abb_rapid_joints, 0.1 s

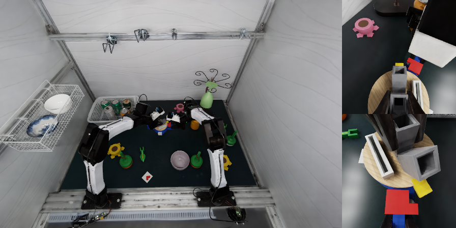R joints 13 128 99 -46 -44 -69, 437 -80 73, 2 72 -70, 100 -3 0, 12. L joints -27 115 84 -14 28 26, 440 3 122, 34 -70 -63, -90 -44 0, 20. Camera -135 -60 882, 65 -1 -76, -2 -100 0
T_ROB_R: MoveAbsJ [13.0,128.4,99.5,-45.8,-44.3,-68.8], vmax, fine, tool0;
T_ROB_R: g_MoveTo 11.9;
T_ROB_L: MoveAbsJ [-26.9,115.3,83.6,-13.9,28.1,26.4], vmax, fine, tool0;
T_ROB_L: g_MoveTo 19.8;

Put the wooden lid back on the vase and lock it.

T_ROB_R: MoveAbsJ [13.0,128.4,99.4,-46.1,-43.6,-69.0], vmax, fine, tool0;
T_ROB_R: g_MoveTo 0.0;
T_ROB_L: MoveAbsJ [-25.1,120.0,88.9,-25.6,34.5,37.2], vmax, fine, tool0;
T_ROB_L: g_MoveTo 0.0;
